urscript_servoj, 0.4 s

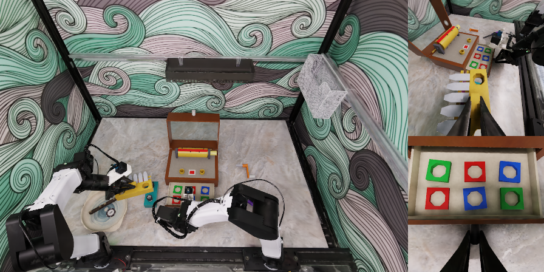R joints 76 108 60 -35 30 75, 165 1 21, 52 -2 -86, -2 -100 1, 14. L joints 16 73 46 -60 54 86, 223 221 156, 24 -79 -57, -96 -29 1, 14. Camera -172 -52 900, 66 0 -75, 0 -100 1
servoj([1.3281, 1.8875, 1.0477, -0.6065, 0.5205, 1.3111]) # right
rq_move(217) # right
servoj([0.2764, 1.2795, 0.8002, -1.0557, 0.9500, 1.5084]) # left
rq_move(217) # left

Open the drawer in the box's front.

servoj([1.3512, 1.8680, 1.0298, -0.6095, 0.5004, 1.3317]) # right
rq_move(236) # right
rq_move(255) # left
